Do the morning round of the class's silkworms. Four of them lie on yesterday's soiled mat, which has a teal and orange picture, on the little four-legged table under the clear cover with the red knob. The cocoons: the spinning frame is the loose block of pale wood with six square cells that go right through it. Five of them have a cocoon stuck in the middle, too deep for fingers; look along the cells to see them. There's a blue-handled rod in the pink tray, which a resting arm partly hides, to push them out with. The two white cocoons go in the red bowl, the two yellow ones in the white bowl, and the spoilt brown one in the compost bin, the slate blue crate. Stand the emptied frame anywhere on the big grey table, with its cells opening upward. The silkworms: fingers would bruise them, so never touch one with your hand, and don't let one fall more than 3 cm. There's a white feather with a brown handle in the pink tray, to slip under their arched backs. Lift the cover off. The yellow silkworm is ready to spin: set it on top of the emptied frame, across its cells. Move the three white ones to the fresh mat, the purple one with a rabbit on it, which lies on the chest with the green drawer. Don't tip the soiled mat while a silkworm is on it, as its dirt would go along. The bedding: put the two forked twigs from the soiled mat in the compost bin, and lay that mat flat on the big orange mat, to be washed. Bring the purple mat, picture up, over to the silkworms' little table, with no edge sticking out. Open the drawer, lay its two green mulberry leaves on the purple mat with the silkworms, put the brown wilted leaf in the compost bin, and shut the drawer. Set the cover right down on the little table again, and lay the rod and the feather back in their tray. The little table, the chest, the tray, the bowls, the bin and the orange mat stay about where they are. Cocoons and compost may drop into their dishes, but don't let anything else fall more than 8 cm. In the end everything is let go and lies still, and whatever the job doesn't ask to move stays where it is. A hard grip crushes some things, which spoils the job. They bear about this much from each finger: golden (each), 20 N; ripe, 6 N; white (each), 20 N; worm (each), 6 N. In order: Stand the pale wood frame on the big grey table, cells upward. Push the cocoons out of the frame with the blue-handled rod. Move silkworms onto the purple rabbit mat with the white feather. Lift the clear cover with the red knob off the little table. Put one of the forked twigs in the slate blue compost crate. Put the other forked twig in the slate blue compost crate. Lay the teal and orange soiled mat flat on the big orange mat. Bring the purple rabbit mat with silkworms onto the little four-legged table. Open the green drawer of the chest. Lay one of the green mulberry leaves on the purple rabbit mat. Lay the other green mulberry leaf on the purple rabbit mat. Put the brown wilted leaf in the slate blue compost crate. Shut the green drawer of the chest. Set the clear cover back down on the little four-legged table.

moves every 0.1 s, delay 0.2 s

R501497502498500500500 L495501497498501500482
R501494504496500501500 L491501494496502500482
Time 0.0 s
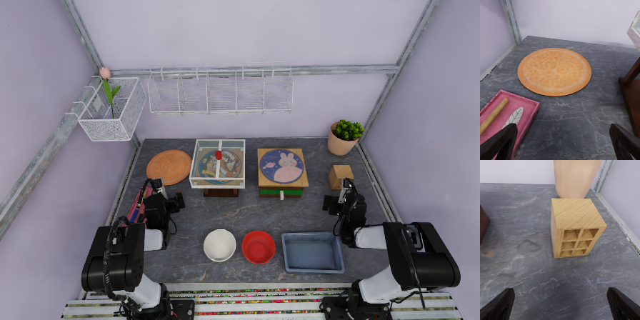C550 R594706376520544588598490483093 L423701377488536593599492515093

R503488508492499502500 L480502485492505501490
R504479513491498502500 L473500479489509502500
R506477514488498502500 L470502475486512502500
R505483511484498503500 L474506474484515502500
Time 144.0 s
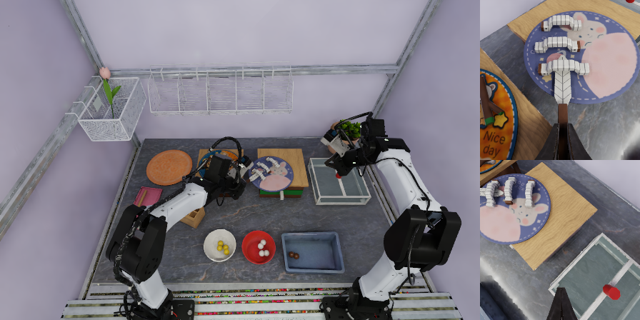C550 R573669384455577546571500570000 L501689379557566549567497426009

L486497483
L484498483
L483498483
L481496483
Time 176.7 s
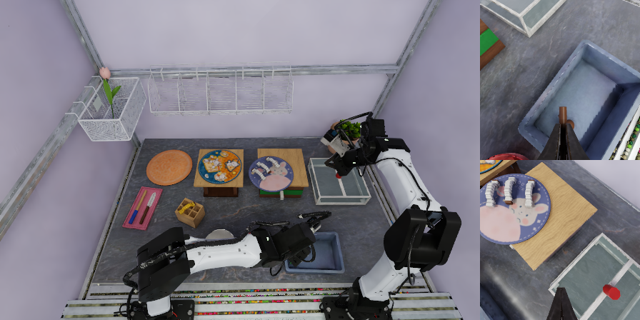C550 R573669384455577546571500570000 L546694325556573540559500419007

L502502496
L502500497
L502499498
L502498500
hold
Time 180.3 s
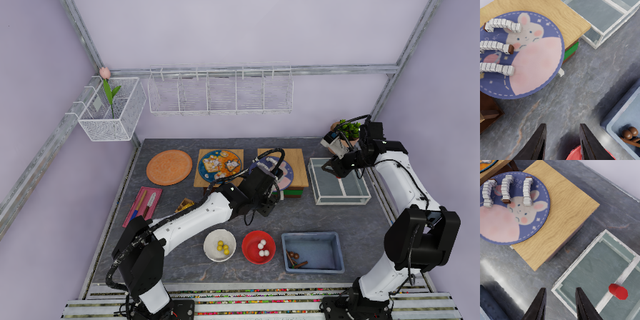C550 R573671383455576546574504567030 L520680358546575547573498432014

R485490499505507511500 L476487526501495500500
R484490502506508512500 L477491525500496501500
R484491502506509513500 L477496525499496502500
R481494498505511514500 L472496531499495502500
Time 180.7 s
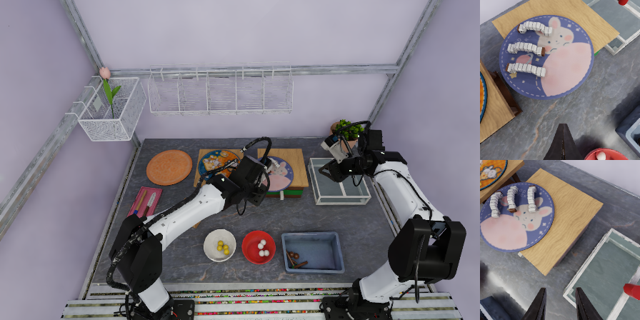C550 R570672381452571552579510560030 L512678366542575551578498438000

R484490501506508511500 L477497526499496502500
R484488502507509513500 L477500525499496502500
R484489502507511514500 L478501526498496502500
R482491499506511515500 L478501528498496502500
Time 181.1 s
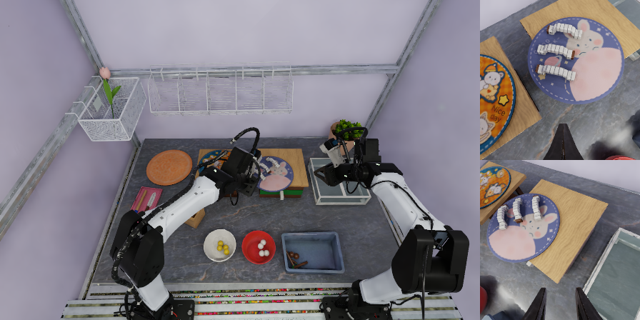C550 R565673380450565557583517553030 L504677375538576553583498444000

R479489500507514517500 L479506530499496502500
R479488501508517519500 L484512527499498502500
R478489501509520521500 L493518522
R479487502509521522500 L497519523
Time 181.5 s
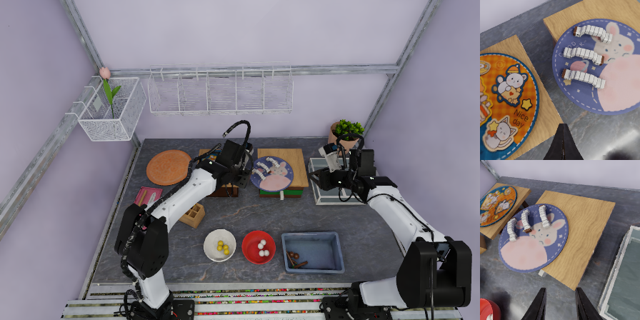C550 R558675376448557564585530544030 L498681383533578554586498450000

R480484505510523523500 L500514519502502499500
R482482506511524524500 L501510515503502498500
R483481505511524524500 L501509510503502498500
R484480505512525525500 L500512506
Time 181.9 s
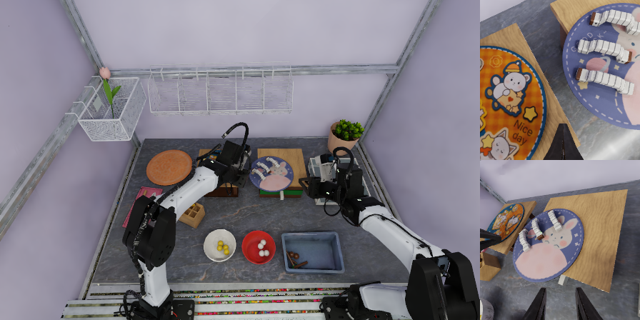C550 R549678373449546573584545530030 L497687388532579553587498450000

R485478505512526525500 L498515505
R487478504512526526500 L498515505
R489479504512527526500 L498511505
R491483503511527527500 L498507504
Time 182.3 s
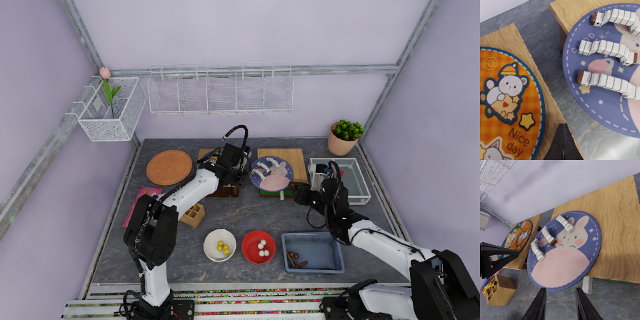C550 R540678370456534583578560518030 L498690388533578554587498450000

R491486502509527527500 L498504504
R492486501509528527500 L497503504
R493484500510528527500 L497503503
R494487498509528528500 L497504503
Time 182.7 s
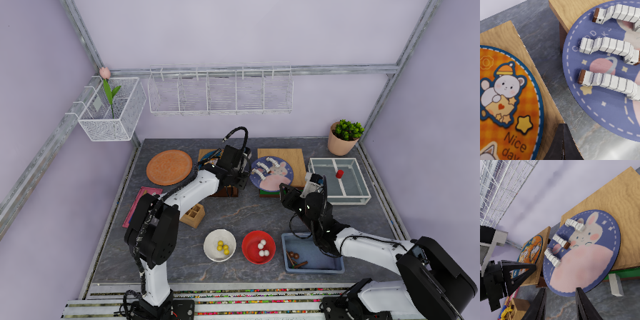C550 R532678369467522592567574507030 L498691388534577554587498450000

R495487497509528528500 L497504502
R495485497509528529500 L498503501
R495485498510528530500 L499502500
R497488498510527530500 L500502499
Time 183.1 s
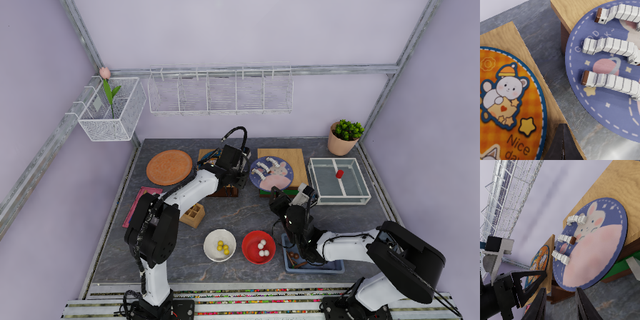C550 R526680367483514598553585498030 L497692389534577554586498449000

R502499499509527529500 L500502499
R506506499508526528500 L500502499
R509503500506520522500
R511503499505517520500
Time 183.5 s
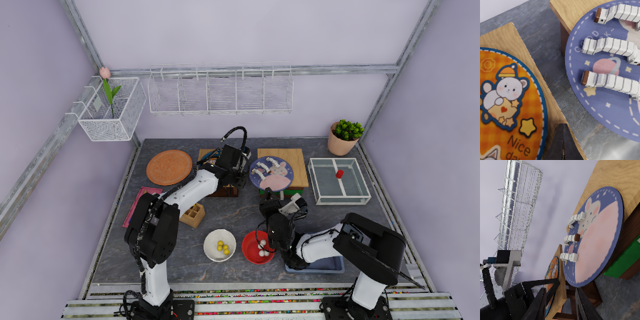C550 R522682367502505600532595495030 L497692389534577554586498449000

R511503500505515518500
R507508500504513515500
R505512499503511512500
R505509498503509510500
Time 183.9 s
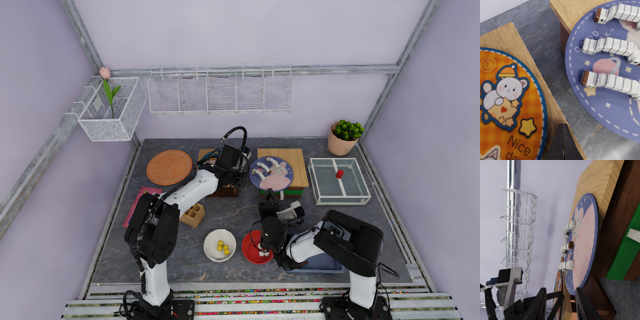C550 R524684368515502599516599495030 L497692389534577554586498449000

R504504498503507508500
R503504498502507507500
R502506498502507507500
R501508498502507507500
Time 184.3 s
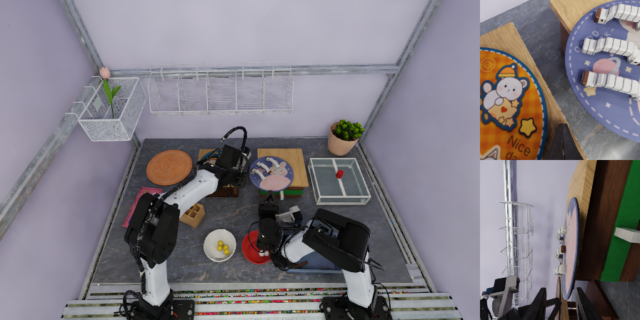C550 R525687368520502598509600497030 L497692389534577554586498449000

R502509498501506506500
R502506498501504504500
R502503498501503503500
R501502498500503502500
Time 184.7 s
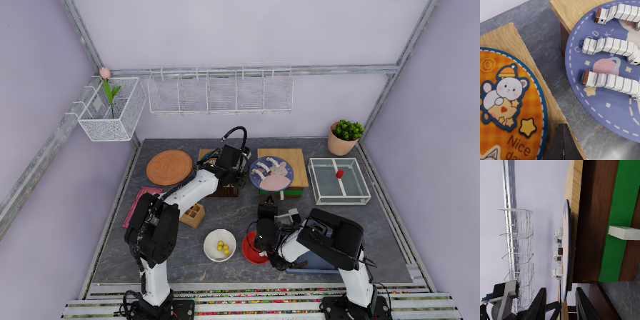C550 R525688368524502597503600498030 L497692389534577554586498449000

R501503498
R501503498
R501503498
R500503498
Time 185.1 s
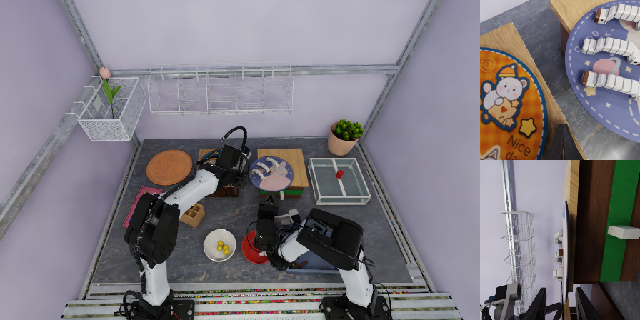C550 R525688368525502597501600498030 L497692389534577554586498449000

R500503498
R500503499
R501502500
hold
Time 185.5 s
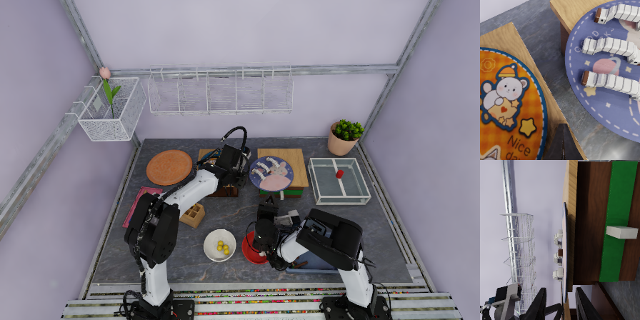C550 R525689367526502596501600498030 L497692389534577554586498449000

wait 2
L497501501
L495501503
L491501505
L487501507
L483501509
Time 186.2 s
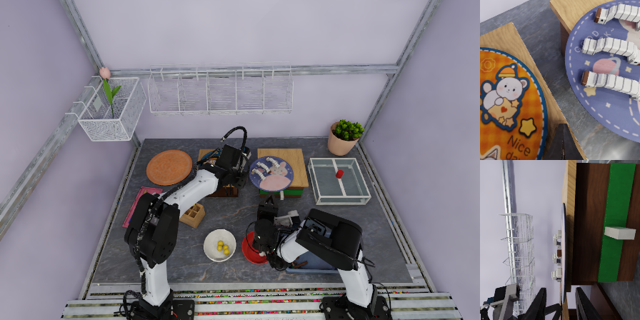C550 R525689367527502596501600498030 L497692389535577554586497448000

L480501510
L478501511
L477502511
L477502511500499503500
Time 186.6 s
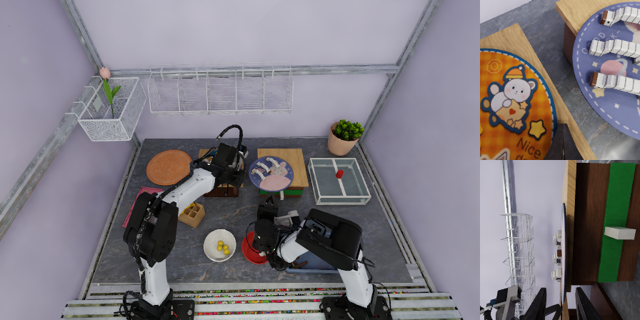C550 R525689367527502596501600498030 L494692392537576553585495448000

L476502511499499503500
L475502511499499504500
L474502511499499504500
L475502509499499504500
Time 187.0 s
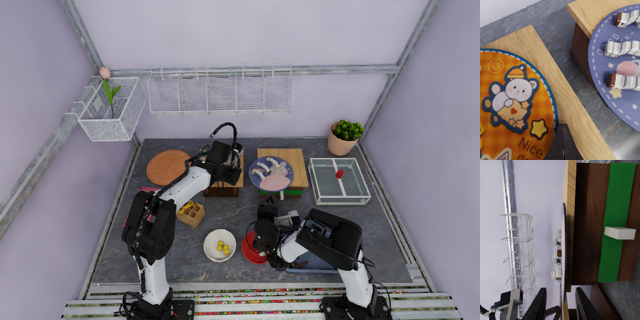C550 R525689367527502596501600498030 L490692395538576554585495447000

L476502508499499503500
L482497505499499503500
L487491502499498503500
L491484500499498503500
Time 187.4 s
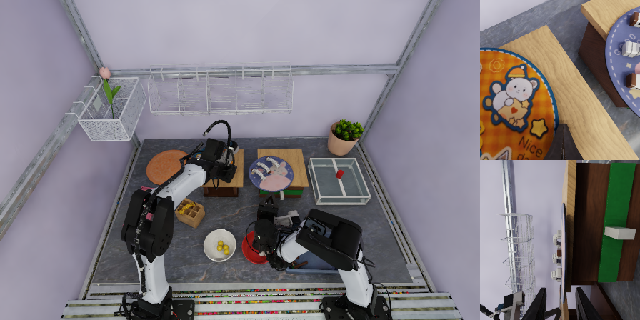C550 R525689367527502596501600498030 L486692397538576554585495447000

L494477499499498503500
L496464500499497497500
L498451502500497491500
L495445505500495484500
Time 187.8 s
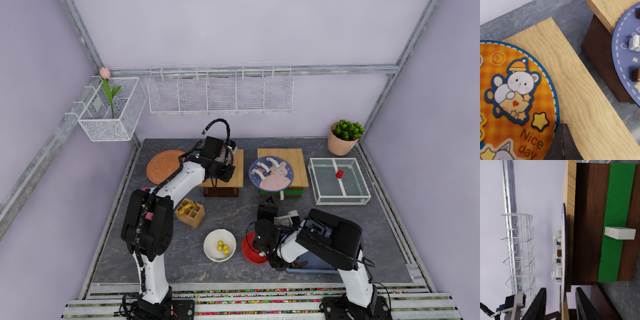C550 R525689367527502596501600498030 L484691396534580550585496448000

L491444505499494479500
L483454505498493475500
L479461504498493472500
L476465504499494470500
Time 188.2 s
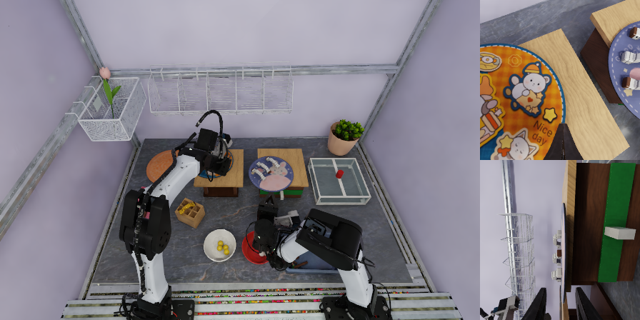C550 R525689367527502596501600498030 L481685397541578547587481455000

L476467504500494469500
L478463505502495469530
L480459507504495468530
L480458508504496469520
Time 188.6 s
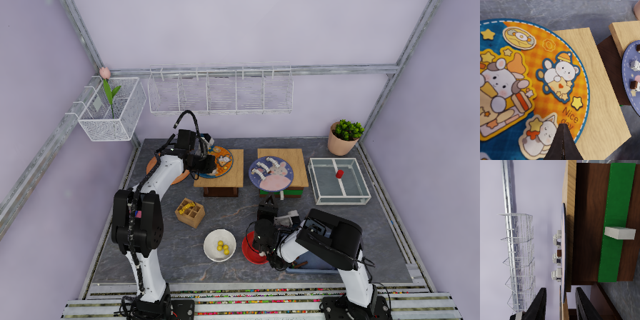C550 R525689367527502596501600498030 L469687398554571544584455469010

L479460508504496469500
L478462509504496470500
L477468508503496470500
L476473508501496470500
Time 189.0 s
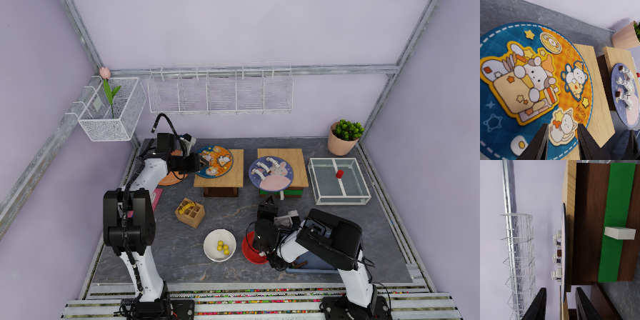C550 R525689367527502596501600498030 L460685400567556548571432480030

L475476508501496470500
L475477508501496471500
L474475508501497471500
L475473508502497473500
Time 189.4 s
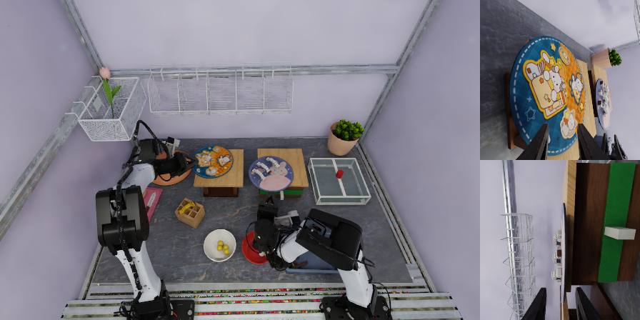C550 R525689367527502596501600498030 L450685401576540552551414492030

L475473508503497474500
L482476505504498478500
L487478505505499482500
L493480504506500486500
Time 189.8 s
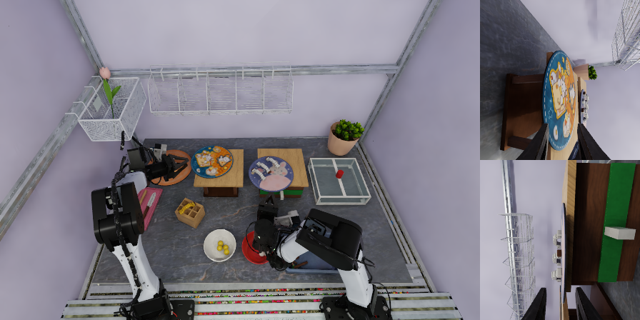C550 R525689367527502596501600498030 L442687403579523556527404502030

L495481504507500489500
L496483503507500491500
L496485503507500492500
L497487503507500493500
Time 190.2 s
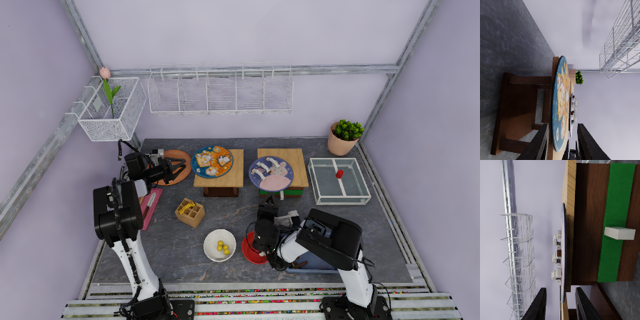C550 R525689367527502596501600498030 L441689404580514558513401506030

L498489503507500493500
L498486502508500496500
L498485501508500497500
L499483501508500498500
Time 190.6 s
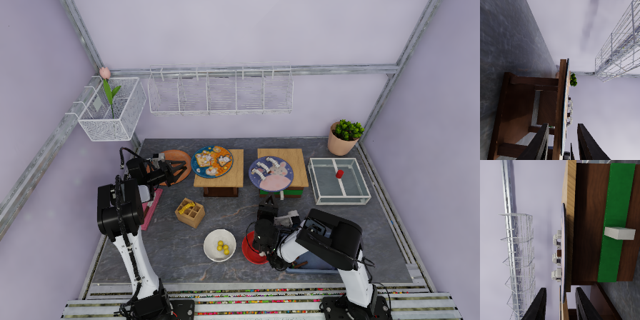C550 R525689367527502596501600498030 L441694404580509559504400509030

L499484501508500497500
L499487501507500498500
L499488501507500498500
L499487502507499498500
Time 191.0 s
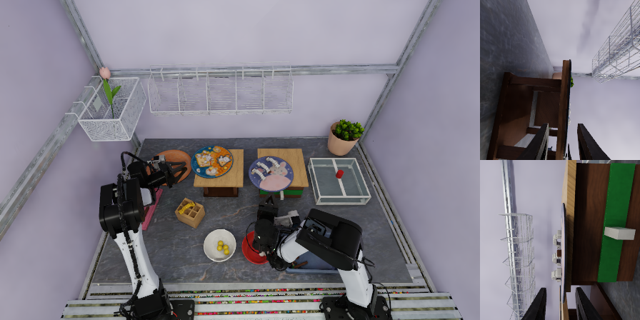C550 R525689367527502596501600498030 L441695404580505560500400509030

L500486502507499498500
L500485501507499499500
L500483502508500501500
L499481502508500502500
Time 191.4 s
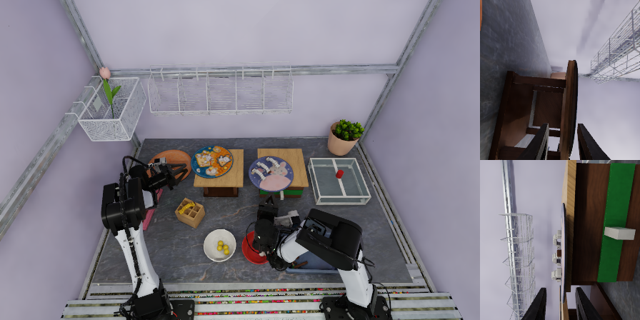C550 R525689367527502596501600498030 L441697404580503560496401510030

L499481502508500502500
L499482503507500502500
L499482503507500502500
L499483503507500502500
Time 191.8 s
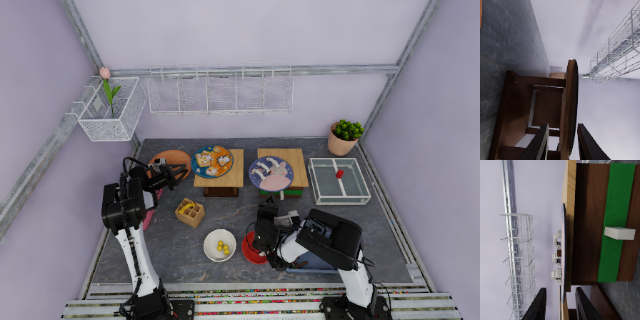C550 R525689367527502596501600498030 L441696404580502561496400509030

L499484502506500502500
L499486502505500501500
L500488502504500501500
L500489502503500501500
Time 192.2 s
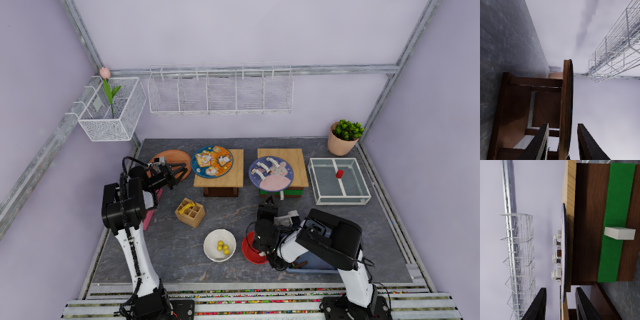C550 R525689367527502596501600498030 L441695404580501561497400506030

L500492501
L500494500
L500497500
hold
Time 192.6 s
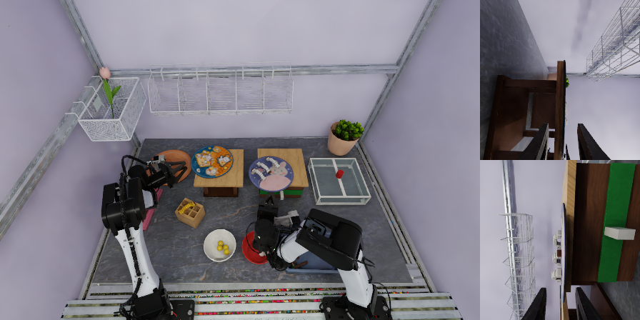C550 R525689367527502596501600498030 L441692405580500561497400503030

hold
hold
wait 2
R501501504 L505501502
R502502508 L509501505
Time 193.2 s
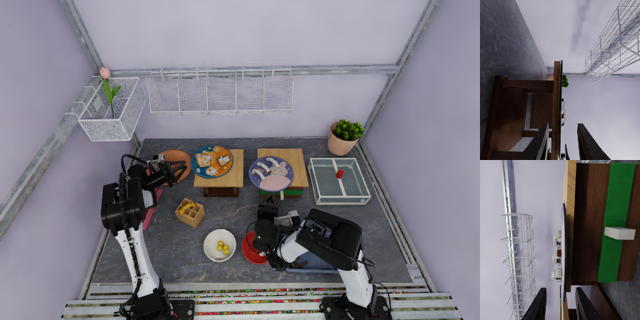C550 R525689367527502596501600498030 L441692405580500561497400503030

R503502513 L513501508
R504501517 L516501511
R502499514 L512502509
R499498514 L509505509
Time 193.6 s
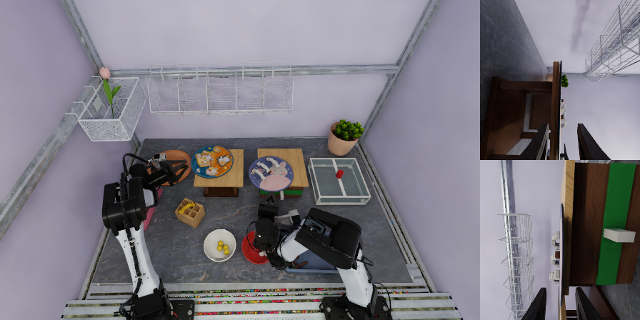C550 R527690369527502596502600497030 L444691406580499560498400502030

R497497513 L507507508
R498498514 L507508508
R499498512 L507509507
R499499511500499500494 L507511507498499499495
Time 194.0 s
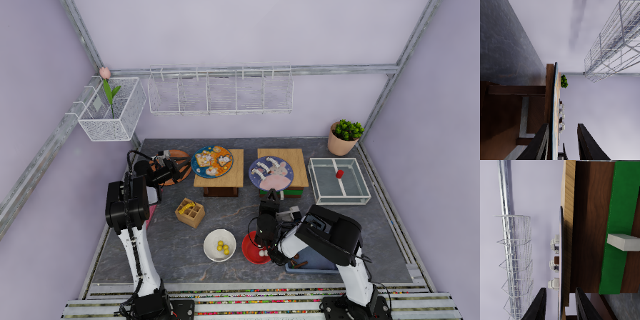C550 R528690373527502596502600497030 L446690409580499560498400501030

R499499510500499500494 L506511507498499499495
R499499511 L507512508
R499499511 L507515507497499499500
R498498508 L505517505496499499500
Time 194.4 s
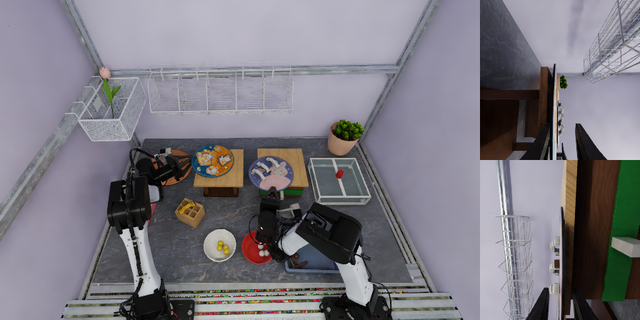C550 R528690375526502597502600497024 L448688410580498560498400500025

R498498506 L502519503495499499500
R497498505 L500520502495499499500
R498498504 L500519502496499499500
R498498504 L500519502496499499500
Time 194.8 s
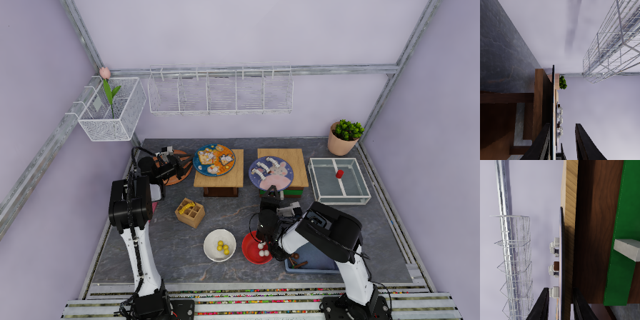C550 R528690376525502597502600497024 L450688411580498560498400500025

R498498504 L500516502497499499500
R499499504 L501509501
R499500502 L501502500
hold
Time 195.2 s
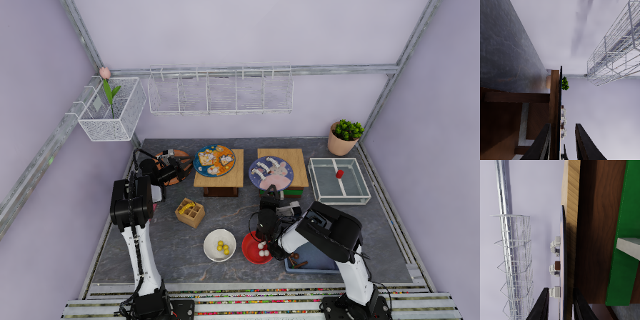C550 R528689377526502597501600498024 L449693412579500561497400504025

hold
hold
hold
hold
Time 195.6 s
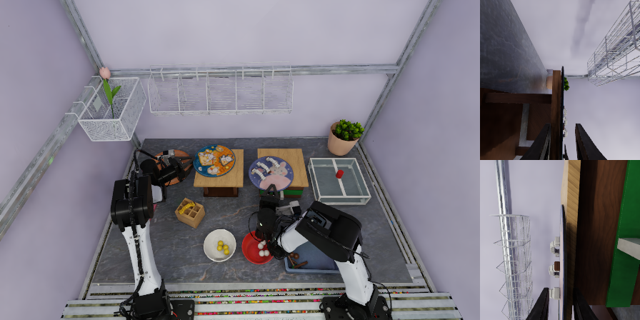C550 R528690377526502597502600497024 L450692412579500561498400503025

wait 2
L501501500
L502501500
L503501500
L504501500
L502501500
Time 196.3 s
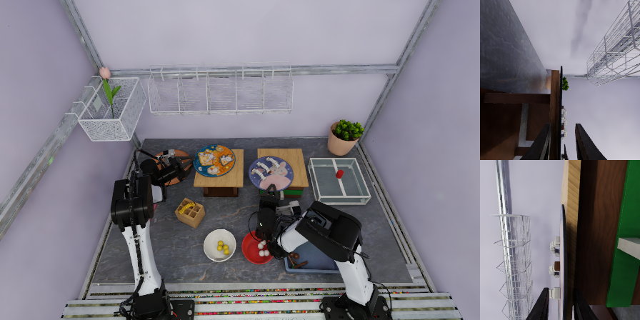C550 R528690377526502597502600497024 L450692412579499561497400502025

hold
hold
hold
R500499500500500500488 L499501499499500501487
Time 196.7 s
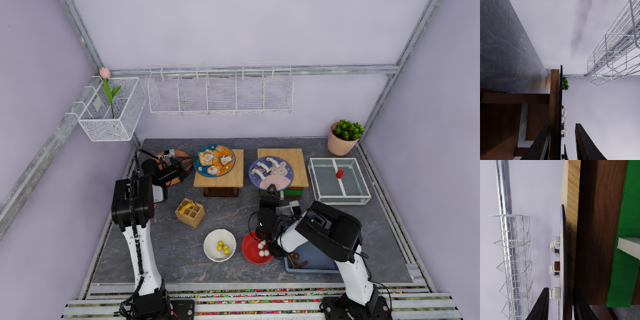C550 R528690377526502597502600497024 L451692412580499561497400502025

R500500500500500500488 L499501499499500501487
R500500500500500500490 L499501499499500501489
hold
hold
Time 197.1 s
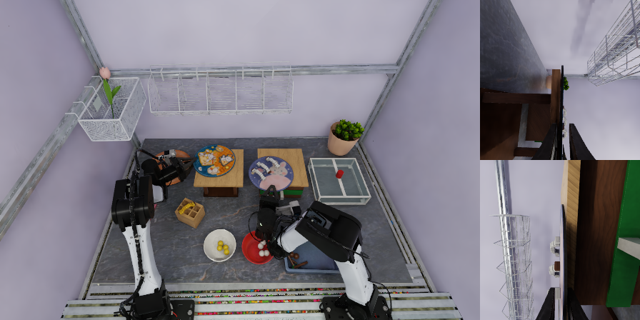C550 R528690377526502597502600497010 L451693412579500561497400503010

hold
L500498499
L500497499
R500500500499500500500 L500496499
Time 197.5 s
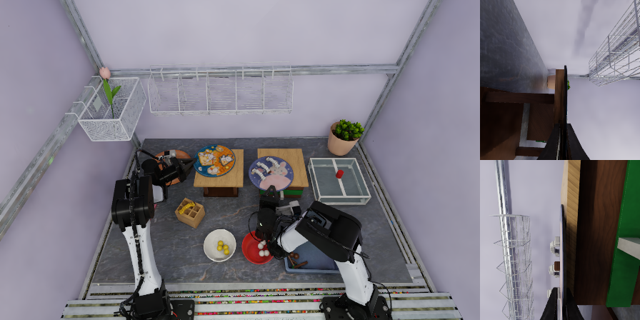C550 R528690377526502597502600497008 L451693412579501561498400504007

L500497499500500501500
L501497499
R501498500 L500497500
R500497500500500501493 L500497500500500500493
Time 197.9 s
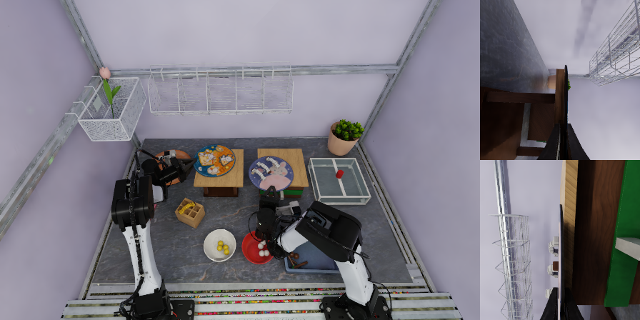C550 R528691377526503597502600496008 L451693411579501561499400504007

R500496500500500501493 L500497501500500500493
R501494500 L500496501
R501491500 L500493501
R501485500 L500486501
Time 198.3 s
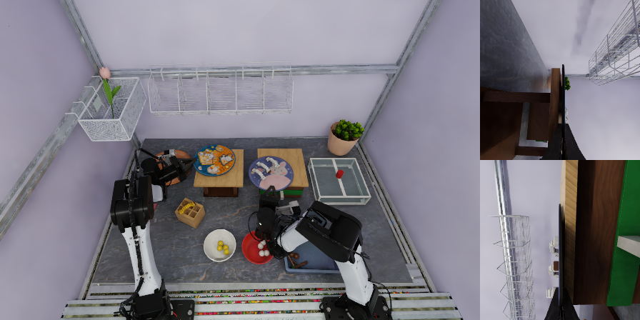C550 R527690377526503597500600497002 L451692411579502561499400504002

R501481499 L500480501
R500477500502500500499 L500476501503500499499
R500474500503500501499 L499473501503500499499
R500474500503500501499 L499476502503500499499
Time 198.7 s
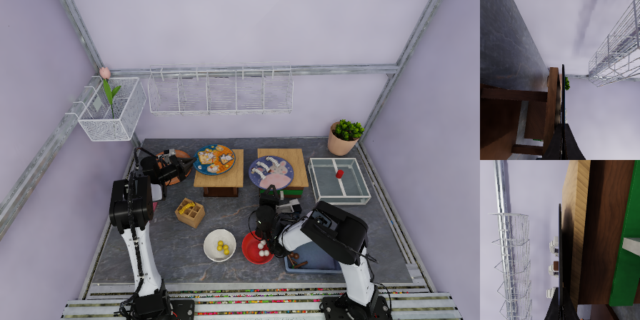C550 R528687377525504597503600495002 L451689411579502561498400506003

R500474500503500502499 L500476502
R500478500503500502499 L500480502
R500483501503501502499 L500484503
R500488501 L499488503
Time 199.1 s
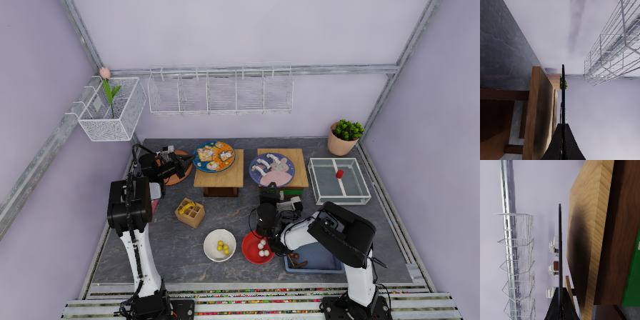C550 R528682377525503597503600496002 L451685411579502561498400505003

R500489501502501502499 L499489503
R500490500502500502499 L499489503
R500490500502500502499 L500489503
R501490500503501502499 L500489503
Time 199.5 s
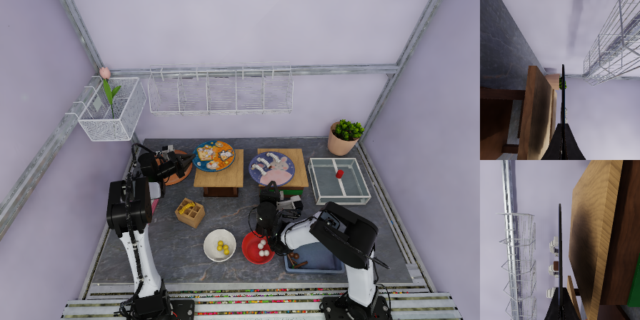C550 R527682377525503597504600495002 L451685411579502561498400505003

R500491500502501502499 L499491502
R500493500502501502499 L499493501
R501496500 L500496501
R502498500 L500498500
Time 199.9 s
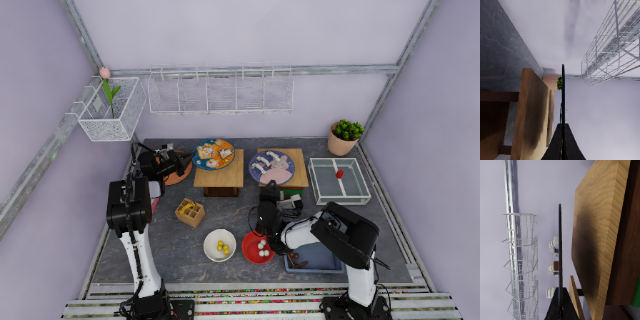C550 R527680377525502597503600497002 L451683412579501561497400505003

hold
hold
hold
hold
